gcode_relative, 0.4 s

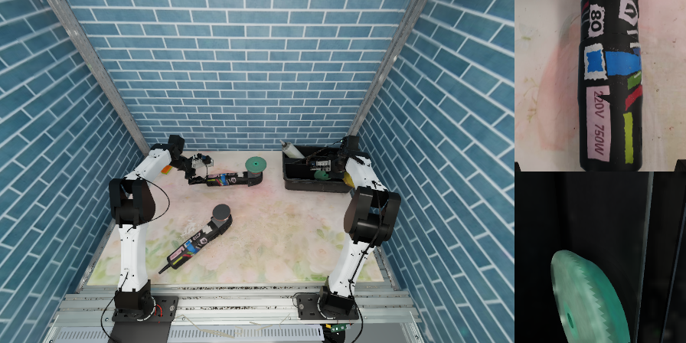R 519 -403 130, 54 4 -84, 84 -4 54, 17. L 522 179 93, 20 -61 -77, -98 -9 -19, 92. Camera -55 -56 798, 64 -2 -77, -1 -100 1

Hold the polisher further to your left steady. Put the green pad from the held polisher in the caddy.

T1 G91 G1 X-0.4 Y0.1 Z-0.4 A0.0 B-0.2 C0.0 S0.0
T2 G91 G1 X0.1 Y0.0 Z0.1 A0.0 B0.0 C-0.3 S92.8
